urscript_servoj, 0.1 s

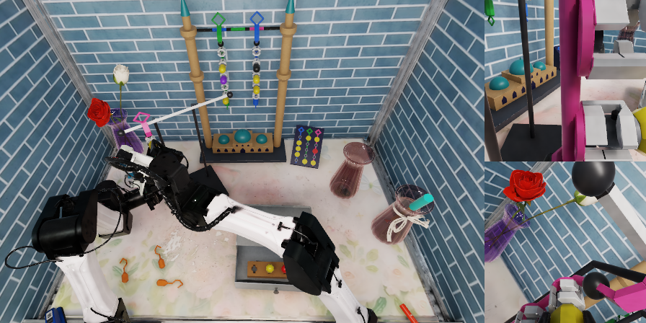R joints 61 126 114 10 31 -48, 388 215 354, 87 49 -2, 34 -57 75, 21. L joints 12 118 44 74 72 -3, 420 230 144, 50 -87 0, -87 -49 4, 20. Camera -89 -39 847, 65 3 -76, 1 -100 -3
servoj([1.0716, 2.1912, 1.9953, 0.1814, 0.5478, -0.8417]) # right
rq_move(196) # right
servoj([0.2124, 2.0605, 0.7653, 1.2961, 1.2593, -0.0476]) # left
rq_move(201) # left

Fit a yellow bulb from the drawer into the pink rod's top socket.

servoj([1.0736, 2.2354, 2.0548, 0.1765, 0.5757, -0.8473]) # right
rq_move(226) # right
servoj([0.2140, 2.0603, 0.7640, 1.2895, 1.2770, -0.0133]) # left
rq_move(232) # left
